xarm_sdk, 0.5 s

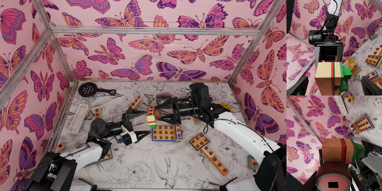R 281 -2 284, 0 96 -27, -50 -23 -83, 51. L 237 53 275, 14 -98 17, -51 -21 -84, 90. Camera -116 71 879, 64 -1 -77, 0 -100 1
right.set_servo_cartesian([281.0, -2.4, 283.6, -107.7, 29.0, -9.0])
right.set_gripper_position(457)
left.set_servo_cartesian([237.2, 53.5, 275.2, -78.8, -31.6, -177.9])
left.set_gripper_position(811)

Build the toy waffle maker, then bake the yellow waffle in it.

right.set_servo_cartesian([281.5, -2.1, 285.1, -107.4, 28.7, -8.8])
right.set_gripper_position(327)
left.set_servo_cartesian([247.9, 27.5, 278.0, -78.4, -32.4, -176.8])
left.set_gripper_position(807)
